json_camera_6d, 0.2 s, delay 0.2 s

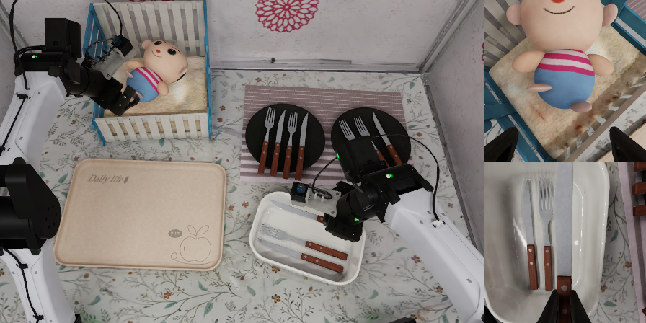R 182 123 775, -21 36 91, 33 -85 41, 13. L -284 -169 866, 28 -6 96, 78 59 -20, 92. Camera 858, 3 -45 -89
{"right": {"position": [0.182, 0.123, 0.775], "rotation": [-0.921, -0.384, -0.062, 0.326, -0.850, 0.413], "gripper": 0.013}, "left": {"position": [-0.284, -0.169, 0.866], "rotation": [0.555, -0.805, -0.210, 0.783, 0.591, -0.195], "gripper": 0.092}}

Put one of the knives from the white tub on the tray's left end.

{"right": {"position": [0.181, 0.107, 0.724], "rotation": [-0.886, -0.458, -0.065, 0.388, -0.812, 0.437], "gripper": 0.000}, "left": {"position": [-0.288, -0.121, 0.820], "rotation": [0.545, -0.807, -0.226, 0.777, 0.588, -0.223], "gripper": 0.092}}
